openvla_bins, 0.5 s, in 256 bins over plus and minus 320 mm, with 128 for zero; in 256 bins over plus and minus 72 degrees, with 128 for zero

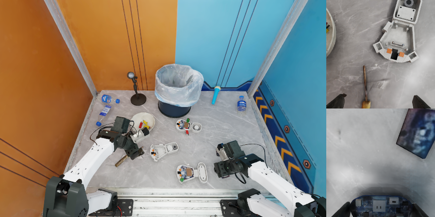R 307 313 848, -9 42 90, 97 -18 18, 71. L -126 197 839, 41 35 84, 52 67 -53, 80. Camera 882, -1 -63 -77

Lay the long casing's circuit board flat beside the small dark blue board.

129 135 130 124 129 128 228 179 118 133 107 121 168 223
